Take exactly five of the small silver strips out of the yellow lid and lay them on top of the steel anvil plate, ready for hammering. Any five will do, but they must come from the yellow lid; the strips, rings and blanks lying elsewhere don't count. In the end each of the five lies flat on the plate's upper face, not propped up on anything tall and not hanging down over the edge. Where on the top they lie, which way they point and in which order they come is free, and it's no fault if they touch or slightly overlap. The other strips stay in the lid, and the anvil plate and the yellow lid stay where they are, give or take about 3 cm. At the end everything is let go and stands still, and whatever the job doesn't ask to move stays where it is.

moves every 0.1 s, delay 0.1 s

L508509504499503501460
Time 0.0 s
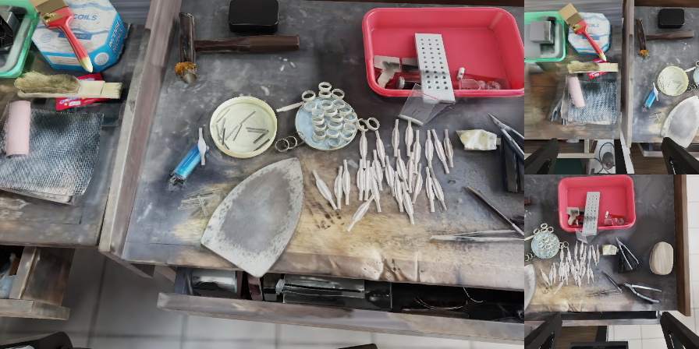C566 R577566298502589546600501493095 L429564310502587549600500496095

L515517508497505501460
L523526512495508502460
L526529515495508503469
L525531517495508503477
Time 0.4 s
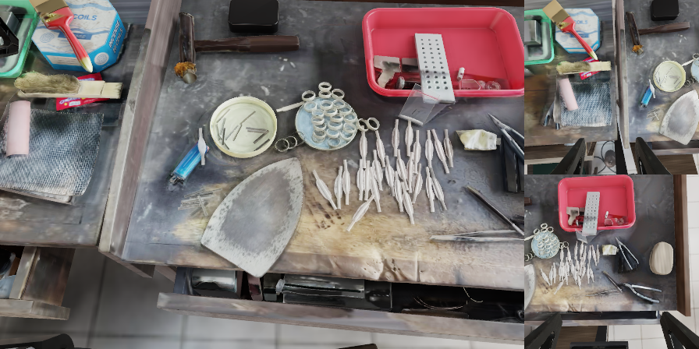C566 R577566298502589546600501493095 L436571312506589545599500486032

L525532518495507503493
L524532518495507504500
L525531518496507504500
L525532517496507504500
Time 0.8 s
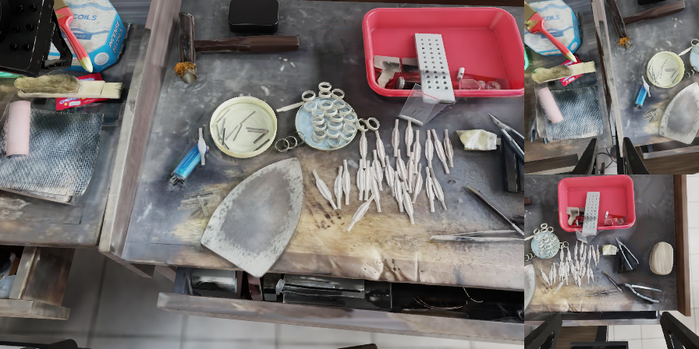C566 R577566298502589546600501493095 L444580316507592539597502477024

L525532517496507503500
L525531517495507503500
L526532518495508503500
L526533517495508504500
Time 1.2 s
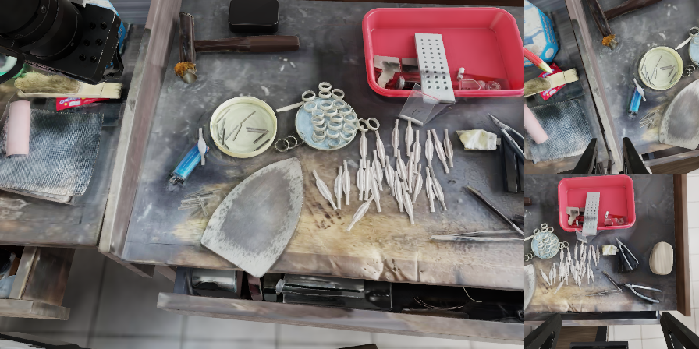C566 R577566298502589546600501493095 L454591322508594532594503466024

L526533516495508504500
L526533515494509504500
L526533515494509504500
L526531515495510504500
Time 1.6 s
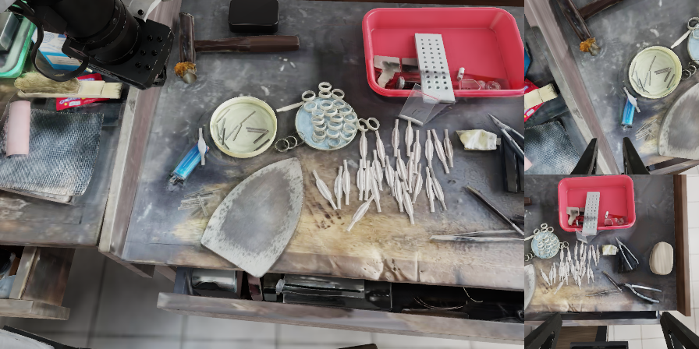C566 R577566298502589546600501493095 L461601326508596525591503459024

L528527517496511503500
L528525519497511503500
L528525519497511503500
L528528517496511503500
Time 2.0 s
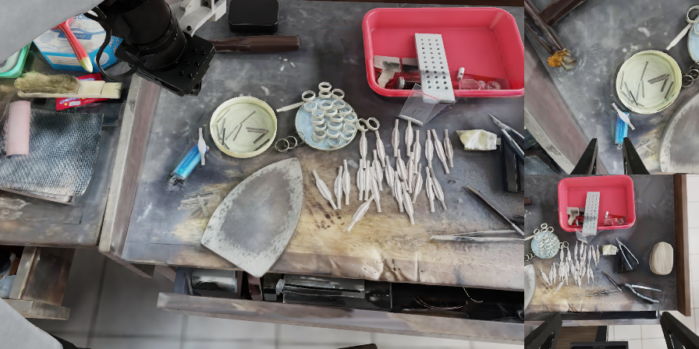C566 R577566298502589546600501493095 L470612331508598518586503450024

L528529516495512504500
L528528515495511504500
L519519510496509503500
L515516506496508503500
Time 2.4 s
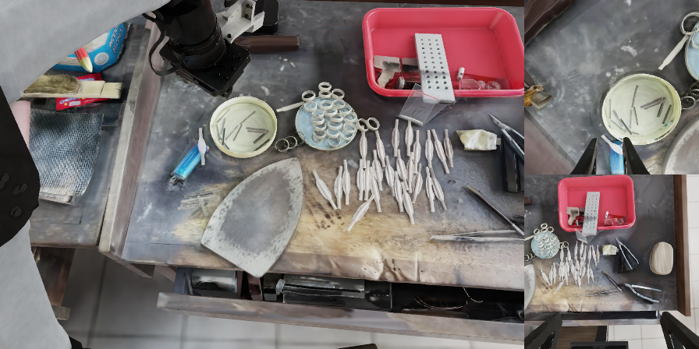C566 R577566298502589546600501493095 L479621337507599513581502441024

L512513505496507503500
L514514505496507503500
L513517501495507503500
L507513497495505503500
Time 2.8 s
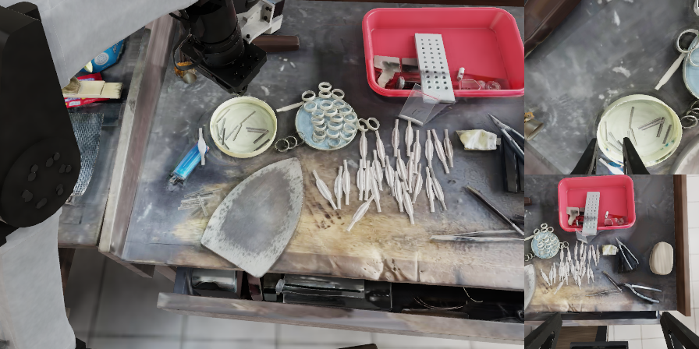C566 R577566298502589546600501493095 L484625341507599512577503437024

L505510494495504503500
L504507492495504503500
L505508491495504503500
L504509490495504503500
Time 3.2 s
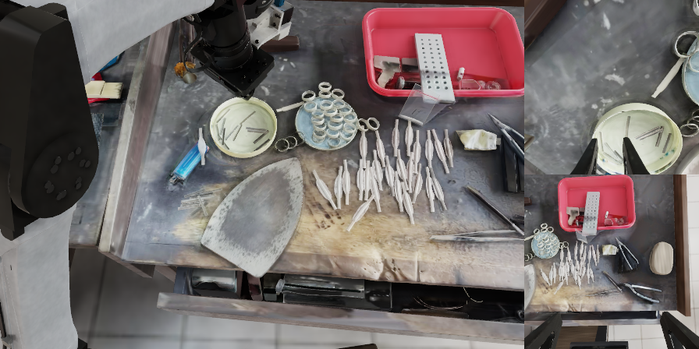C566 R577566298502589546600501493095 L486628341506599511575502434024

L503510490495503503500
L502510490495503503500
L502510491495503503500
L501510491495503503500
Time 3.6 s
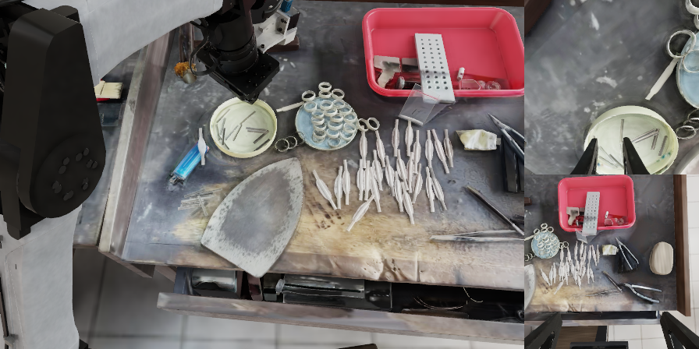C566 R577566298502589546600501493095 L487629340506599509574502433024

L500509492495502503500
L499507493496502503500
L499505493496502503500
L499505493496502502500
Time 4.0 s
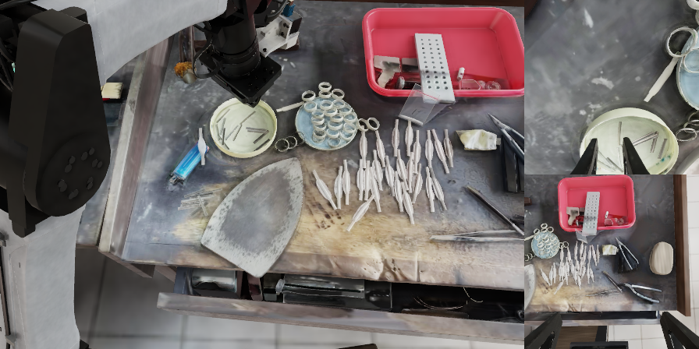C566 R577566298502589546600501493095 L488631340505600508574502432024

L499505493496502502500
L499505493496502502500
L498505494496502503500
L498505494496502503500
L499505493496501502500
L499504493496501502500
L499504494496501502500
L499504494496501502500
L498503494496501502500
L498504494496501502500
L499504494496501502500
L499504494496501502500
L499504494496501502500
L499504494496501502500
L499504494496501502500
L498503494497501502500
L499502494498501502500
L499500496
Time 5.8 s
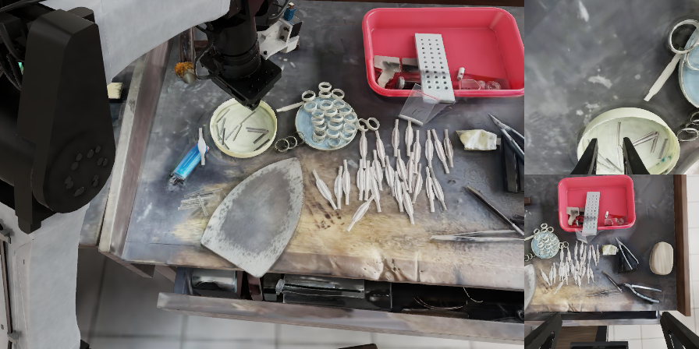C566 R577566298502589546600501493095 L488632339504600506573501432024

L500500498
hold
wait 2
L498502498499501501493
L498503498498501501493
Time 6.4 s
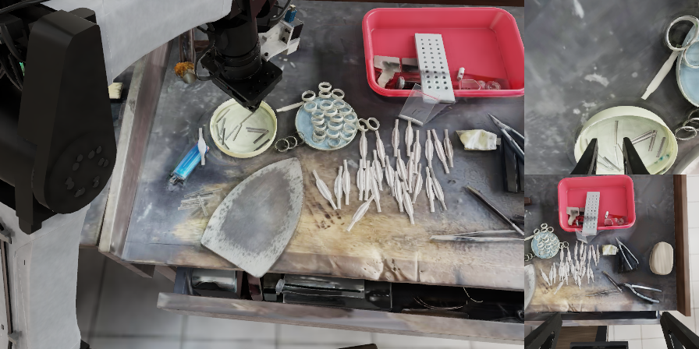C566 R577566298502589546600501493095 L488632338504600505573501432023

L497508497497501502500
L497513497496501502500
L496515496496500502500
L496515496496500502500
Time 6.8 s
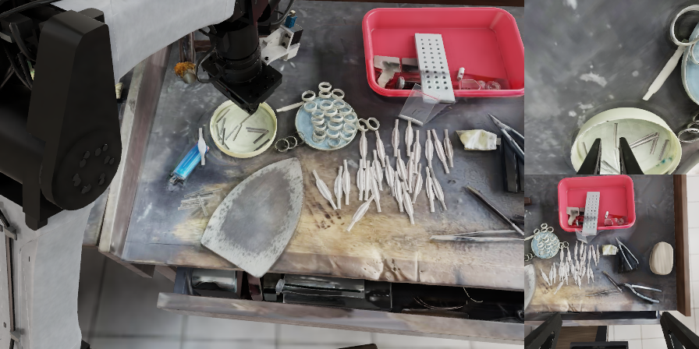C566 R577566298502589546600501493095 L487634338502600502573500431018

L496514496496500502500
L496514496496500502500
L494518493495500503500
L492525490494500504500
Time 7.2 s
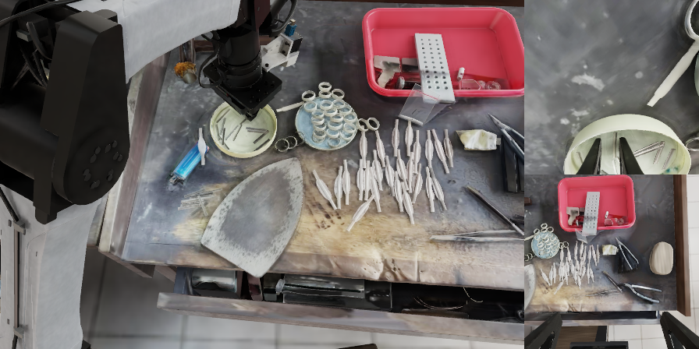C566 R577566298502589546600501493095 L487637337501600500573499431018

L491525488494500504500
L491525486494500503500
L491525486494500503483
L491525486494500503483
L491524485493500503495
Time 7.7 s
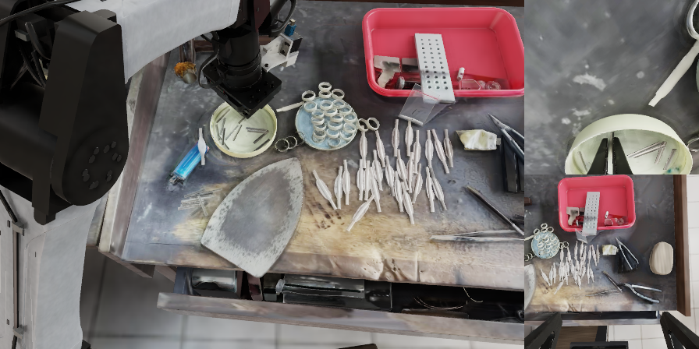C566 R577566298502589546600501493095 L487637337501600501573500431004

L491524486493500503500
L491524486493500503500
L491524485493500503500
L495507493495500502499
L498490500497500501499
L499478499498500501499
L499467498501500499499
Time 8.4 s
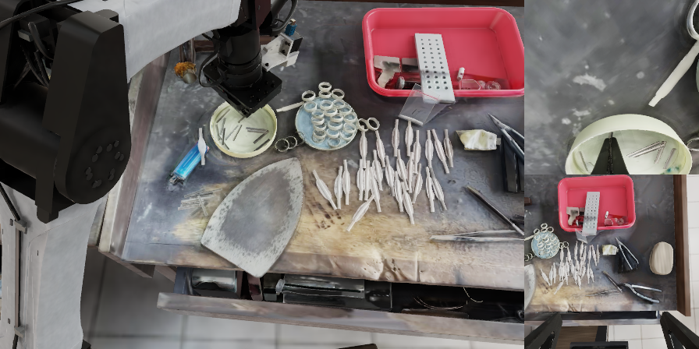C566 R577566298502589546600501493095 L487635338500600500572500431002

L498468492
L498468487
L499471491
L500475494
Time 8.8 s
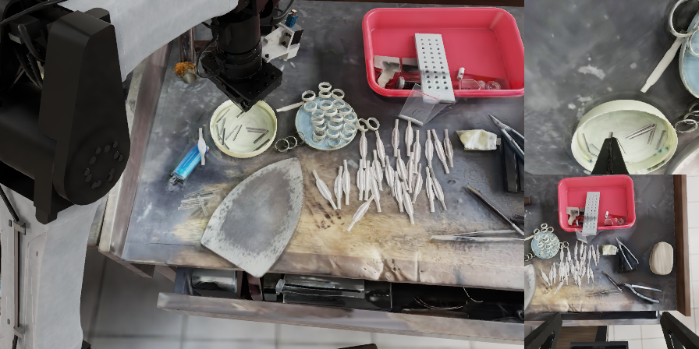C566 R577566298502589546600501493095 L487630336500600499572499431002

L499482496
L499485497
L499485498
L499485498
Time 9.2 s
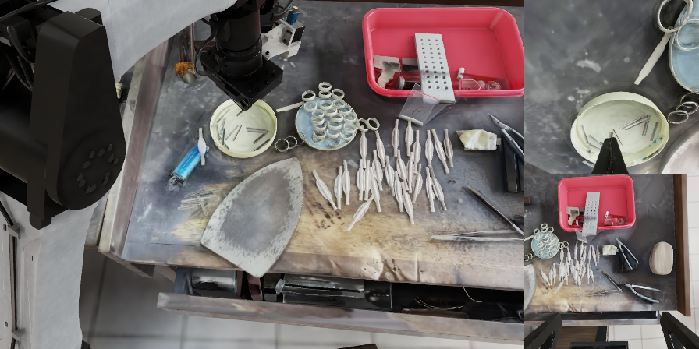C566 R577566298502589546600501493095 L487629336500600499572499431002

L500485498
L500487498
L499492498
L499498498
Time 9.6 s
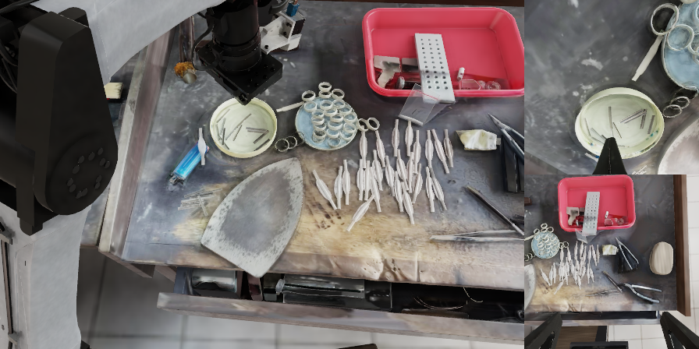C566 R577566298502589546600501493095 L487626336501600501572500431000

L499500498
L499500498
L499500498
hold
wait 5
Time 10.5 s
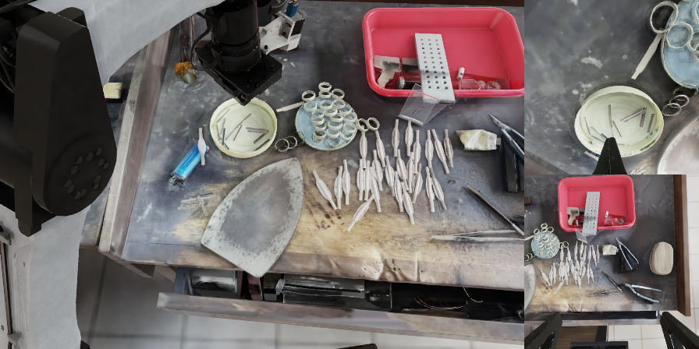C566 R577566298502589546600501493095 L487626335501600500572500431000

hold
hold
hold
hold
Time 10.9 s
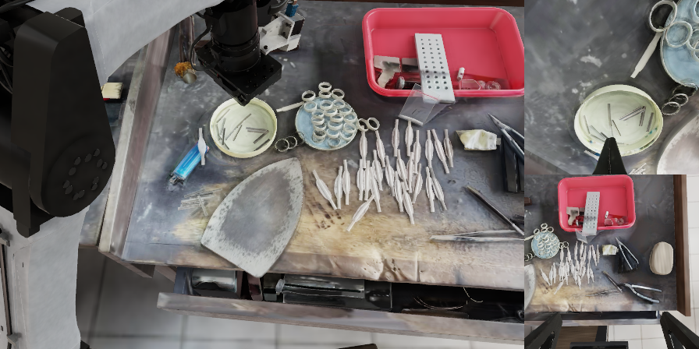C566 R577566298502589546600501493095 L487626335501600501572500431000

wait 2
L500505501501498499523
L500509503503497499523
L501512505505496497516
L503511509507496496500
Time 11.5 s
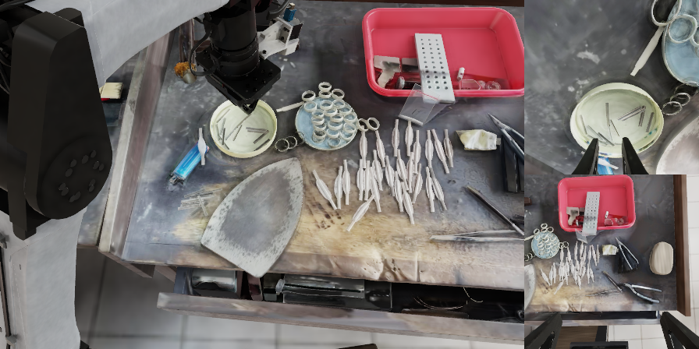C566 R577566298502589546600501493095 L486628334501600500573499432023

L504508512508496496500
L505506512506498497500
L504506510504498498500
L503507507
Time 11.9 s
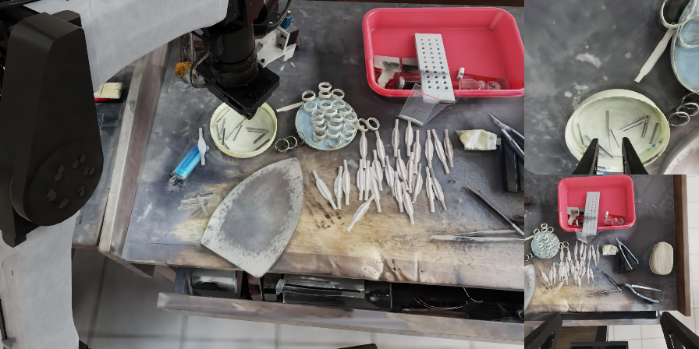C566 R577566298502589546600501493095 L487631334503600504575500434023

L501510504500499500500
L500511503
L501510504
L501510504
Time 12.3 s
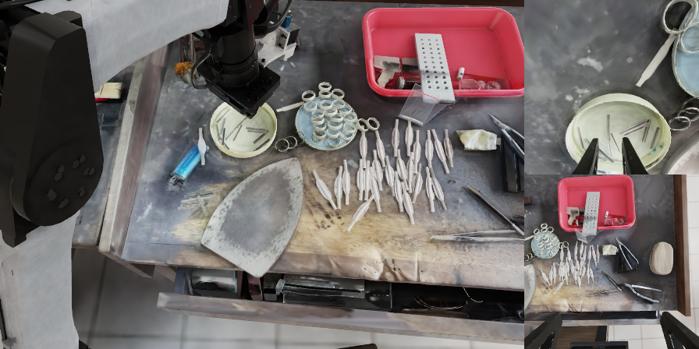C566 R577566298502589546600501493095 L487631335503600504576500435023

L501510503
L500510503
L500510503
L500510503
L500510503
L500510503
L500510502
L500510501
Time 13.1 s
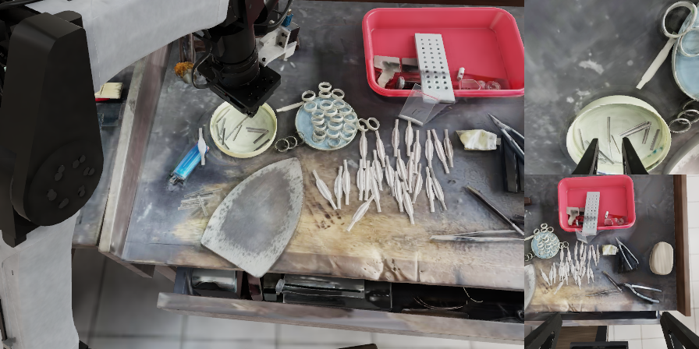C566 R577566298502589546600501493095 L487631335504600505576500435023

L499508500
L499506500
L499505500
L499505500
L499505500
L499505500
L499505500
L499505500
L499505500
L499504500
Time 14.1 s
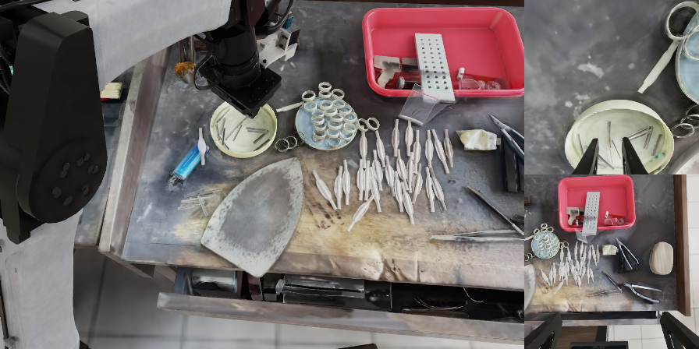C566 R577566298502589546600501493095 L487633336504600505576500435023

L499502500
hold
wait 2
L500500501500500501491
L501502500499500501491
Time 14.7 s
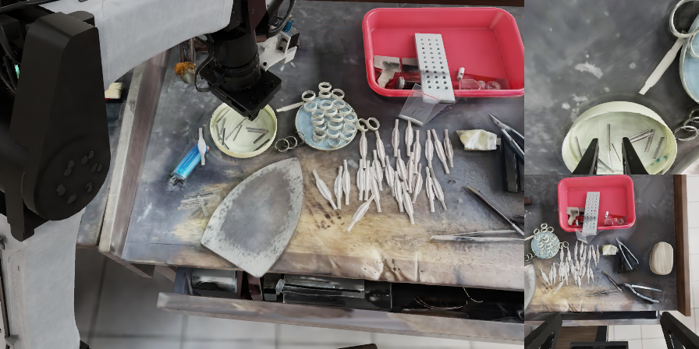C566 R577566298502589546600501493095 L487634335503600504576500435019

L502504500499500501495
L502505500
L502505500498500501500
L502506500
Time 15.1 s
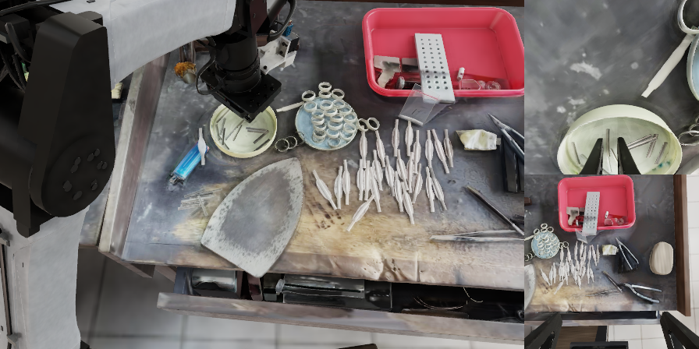C566 R577566298502589546600501493095 L487636335502600502576500435015

L501508498498501502500
L500510496497501502500
L498517493495501503500
L496524489494501504500
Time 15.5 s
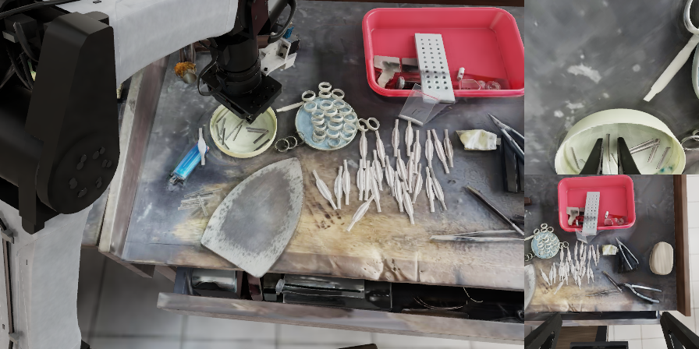C566 R577566298502589546600501493095 L487637335502600501576499435015

L495524488494501504500
L495523486494501504500
L494523486494501504486
L494523486494501504486
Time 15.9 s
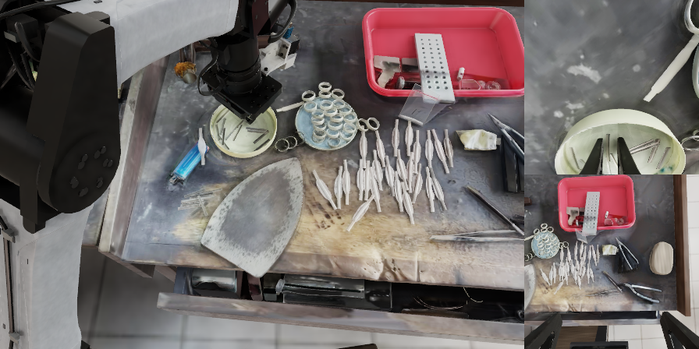C566 R577566298502589546600501493095 L487637335502600502576500435004

L495524485493501503500
L495523485493501504500
L495523485493501504500
L495523485493501503500
L499506492495501502499
L503490499497501501499
L503478499499501501499
